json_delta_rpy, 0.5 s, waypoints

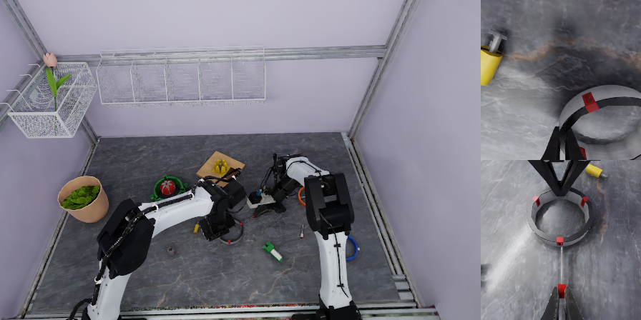R 342 -124 31, -32 65 -69, 89 45 1, 7. L 274 8 23, 0 1 -100, 44 -90 -1, 7. Camera -106 -60 888, 63 -1 -78, -2 -100 -1

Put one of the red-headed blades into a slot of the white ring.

{"right": {"position": {"x": -3.2, "y": 0.1, "z": -9.6}, "rotation": {"roll": 1.1, "pitch": 0.9, "yaw": -0.2}, "grip": 0.00}, "left": {"position": {"x": -0.1, "y": -0.1, "z": 0.0}, "grip": 0.00}}
